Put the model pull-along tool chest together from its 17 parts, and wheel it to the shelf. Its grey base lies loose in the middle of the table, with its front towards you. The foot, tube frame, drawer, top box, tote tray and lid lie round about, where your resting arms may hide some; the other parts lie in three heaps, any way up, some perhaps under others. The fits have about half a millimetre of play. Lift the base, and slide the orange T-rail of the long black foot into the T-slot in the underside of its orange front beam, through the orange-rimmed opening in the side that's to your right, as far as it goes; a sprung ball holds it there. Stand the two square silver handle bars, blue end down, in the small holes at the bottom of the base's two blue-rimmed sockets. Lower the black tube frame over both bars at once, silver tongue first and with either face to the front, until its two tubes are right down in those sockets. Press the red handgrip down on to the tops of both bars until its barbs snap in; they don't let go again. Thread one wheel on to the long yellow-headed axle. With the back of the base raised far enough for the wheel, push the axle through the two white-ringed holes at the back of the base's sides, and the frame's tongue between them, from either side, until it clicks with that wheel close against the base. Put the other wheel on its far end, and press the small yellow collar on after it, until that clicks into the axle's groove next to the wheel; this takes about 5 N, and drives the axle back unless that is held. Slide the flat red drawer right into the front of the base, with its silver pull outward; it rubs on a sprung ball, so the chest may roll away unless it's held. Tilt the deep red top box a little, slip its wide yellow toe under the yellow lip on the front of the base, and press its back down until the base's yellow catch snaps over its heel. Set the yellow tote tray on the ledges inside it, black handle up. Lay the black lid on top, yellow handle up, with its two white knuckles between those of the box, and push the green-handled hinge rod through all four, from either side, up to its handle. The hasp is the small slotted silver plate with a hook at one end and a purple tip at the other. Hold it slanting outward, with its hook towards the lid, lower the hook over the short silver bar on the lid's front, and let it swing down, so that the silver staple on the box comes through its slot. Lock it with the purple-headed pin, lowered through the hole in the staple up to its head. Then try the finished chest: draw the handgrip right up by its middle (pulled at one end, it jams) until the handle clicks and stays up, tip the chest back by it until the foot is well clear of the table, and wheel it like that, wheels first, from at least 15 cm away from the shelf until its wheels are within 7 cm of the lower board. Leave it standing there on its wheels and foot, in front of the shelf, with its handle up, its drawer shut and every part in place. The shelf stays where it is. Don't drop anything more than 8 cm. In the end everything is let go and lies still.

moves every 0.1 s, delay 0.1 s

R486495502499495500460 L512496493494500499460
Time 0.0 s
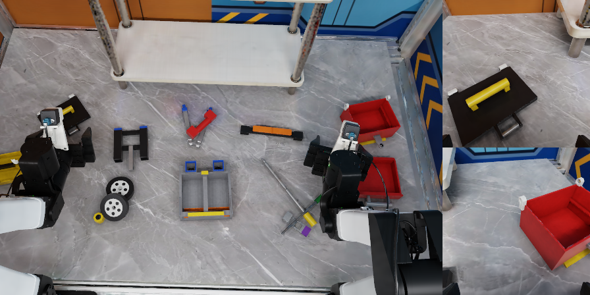C564 R577709354526538589596497473096 L415709360492539592600507506096

R471491503498491499460 L524492486488500498460
R460485505498487499471 L531487482485499498460
R469483508500485499490 L532485481483497498474
R483487508499484499495 L528493476478495498484
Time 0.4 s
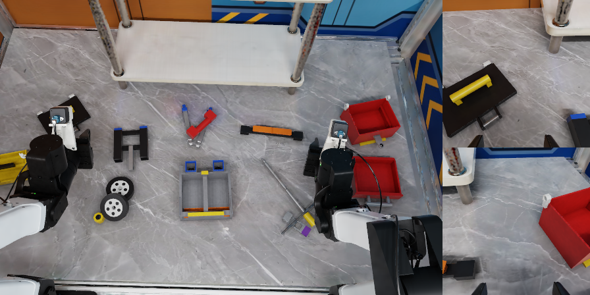C564 R569708355517540590598496483051 L424704357496546589600506501041

R492495506497484498500 L524501472476494499500
R494495505497482498500 L523501470475493499500
R491492506499480498500 L523499468475493500500
R490490506500480498500 L522496470477493500500
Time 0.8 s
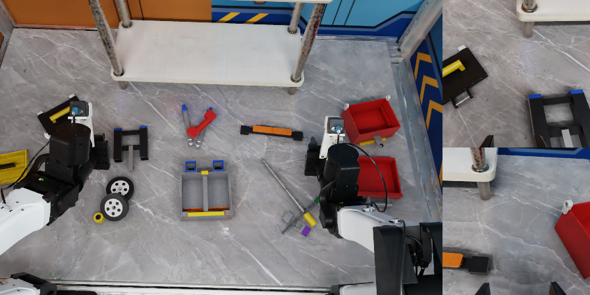C564 R568708356506544590600494497048 L436701351498562579600504500032

R490490506500479498500 L522496469477493500500
R490489506499478498500 L522499467476493501500
R491489506499479499500 L521502468476494501500
R490490505499478499500 L522504467476494502500
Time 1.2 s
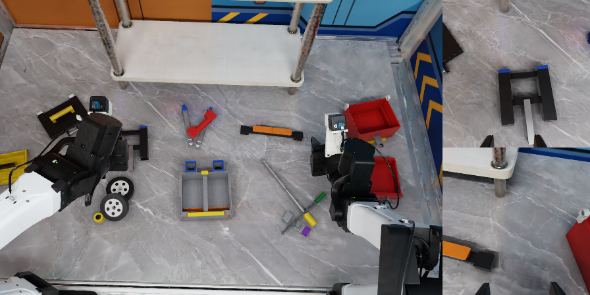C564 R567708357491547588599493514048 L447697344499576565600501500032

R490493503499477499500 L523505466476494501500
R490495502498478499500 L524506468478495501500
R490498502497478499500 L526508467478496500500
R490501501496477499500 L527509466477496500500
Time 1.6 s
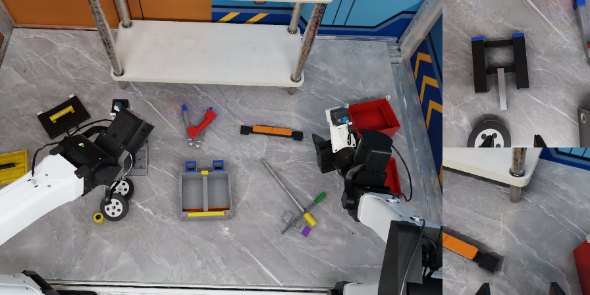C564 R567705359476548585595492531048 L458697337498587549600501501032

R492502500496478499500 L527508468478496500500
R493502499496478499500 L528508467478496500500
R492501498496477499500 L529508466477496500500
R492501498496478500500 L528507467478497500500
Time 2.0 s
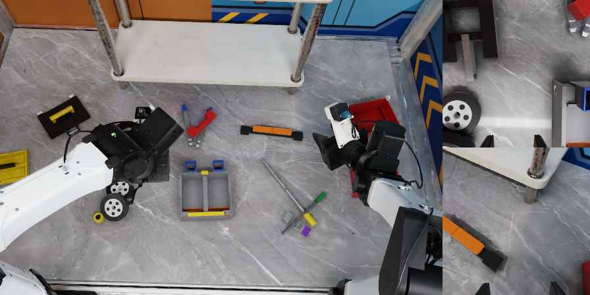C564 R567705360462551577587492548048 L469700330500595532600500502032

R492502497496478500500 L528507467477497500500
R492503496496478500500 L527506466477497500500
R493503495496479500500 L526506467478497501500
R493502494496484501500 L516504473483497502500
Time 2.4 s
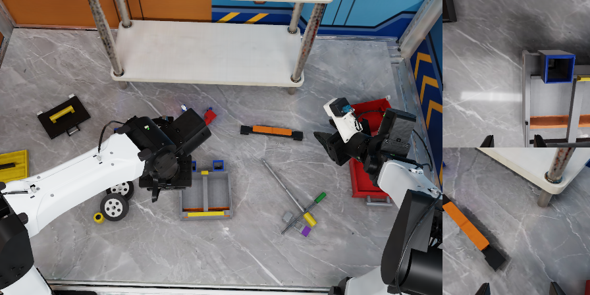C564 R567705362450554568577491563048 L481702323502599514600497503032

R494502493495481501500 L504501479488497503500
R494502494494478501500 L495499486492497503500
R496501496494474501500 L494498490495498503500
R495502493493472501500 L495497492496499503500
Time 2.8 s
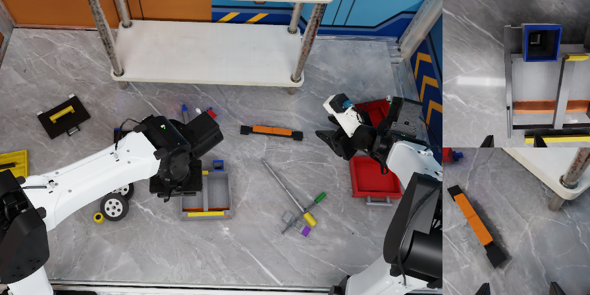C564 R567705364441557557565491576048 L484703318503600504600497504032

R493504488491471502500 L494498493496499503500
R492504484490470503500 L495498494497499503500
R491504481490470503500 L496500496498499502500
R491502479489471503500 L498501497
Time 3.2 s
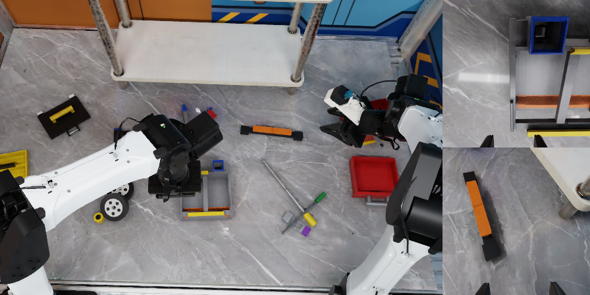C564 R568706368431562538542491590048 L484703317501600502600499505032

R492503478489473504500 L499501499
R493505479489476504500
R493509478489483504500
R493510478490490504500
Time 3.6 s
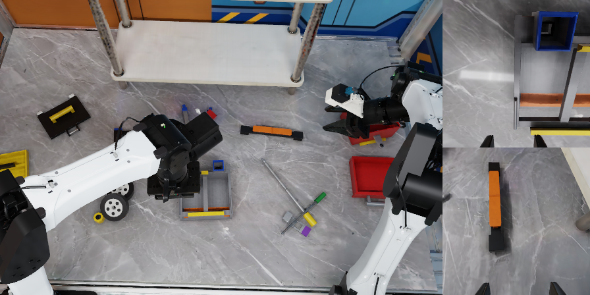C564 R569708368425564519518493598048 L483703317500600501600500506032

R493509479491495504500
R495508485492497503500
R495511487492498503500
R496513487492499503500
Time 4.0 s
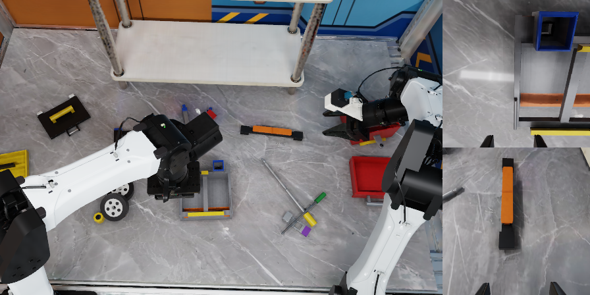C564 R568710366424564513512494599048 L483703317500600501600500506032

R496513488492500503500
R496510488492500503500
R496508490493500503500
R496506490493500503500
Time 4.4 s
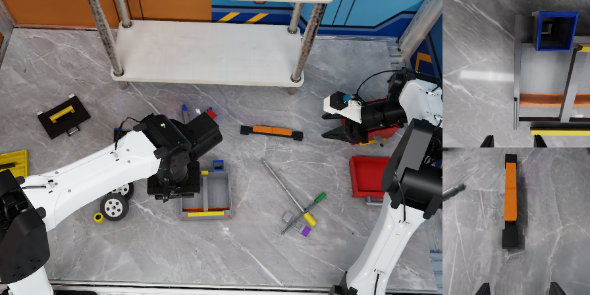C564 R568711366424564512512495599048 L483703317500600501600500506032

R496506490493500503500
R496506490493500503500
R496506490493500503500
R496505490493500503500
R496503492495500503500
R497500494497500502500
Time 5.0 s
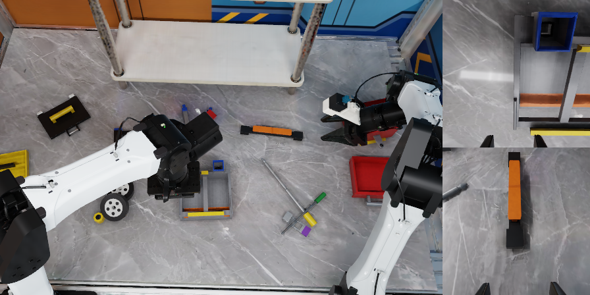C564 R568713364423563510512499599048 L483703317500600501600500506032

R498498497
R499497500
R499497501
R500498502
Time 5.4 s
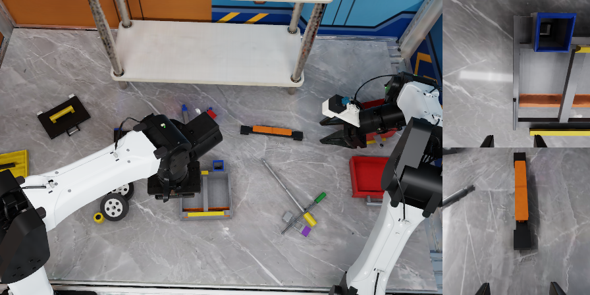C564 R567714363423563508512502599048 L483703317501600501600499506032

R500498502
R500498502
R500498502
R500498502
R500498502
R500498502
R500499502
